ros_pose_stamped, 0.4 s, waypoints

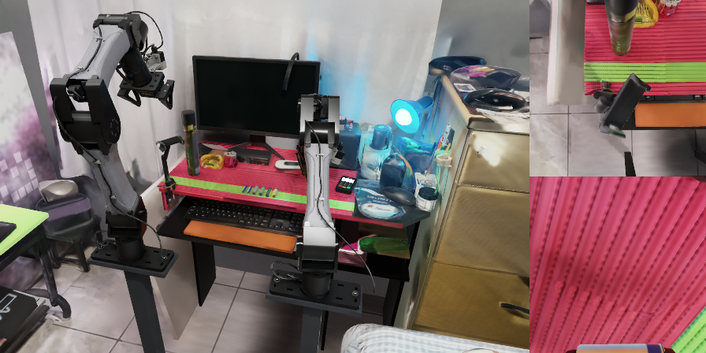R 467 -142 51, 2 1 -100, -92 -39 -2, 47. L 274 271 327, 50 0 -86, 0 -100 -1, 91. Camera -626 -267 669, 84 21 -50, 24 -97 0
right_pose: {position: {x: 0.4675, y: -0.1422, z: 0.0511}, orientation: {x: -0.834, y: 0.552, z: -0.006, w: 0.010}}
right_gripper: {position: 0.0466}
left_pose: {position: {x: 0.2741, y: 0.2714, z: 0.3274}, orientation: {x: -0.965, y: 0.002, z: -0.261, w: 0.003}}
left_gripper: {position: 0.0914}

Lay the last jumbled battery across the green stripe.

right_pose: {position: {x: 0.4458, y: -0.1135, z: 0.0756}, orientation: {x: -0.985, y: 0.167, z: -0.028, w: 0.009}}
right_gripper: {position: 0.0366}
left_pose: {position: {x: 0.2741, y: 0.2712, z: 0.3274}, orientation: {x: -0.965, y: 0.003, z: -0.261, w: 0.003}}
left_gripper: {position: 0.0917}
